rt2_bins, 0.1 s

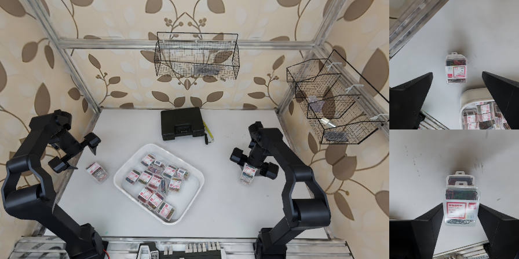R 288 -288 85, -3 5 -100, -46 -89 -3, 47. L 314 417 128, 1 -2 -100, 80 -60 2, 79. Camera -57 -56 791, 64 1 -77, 1 -100 0

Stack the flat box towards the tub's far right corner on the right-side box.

0 129 128 128 128 128 128 137 128 128 128 128 128 128 21
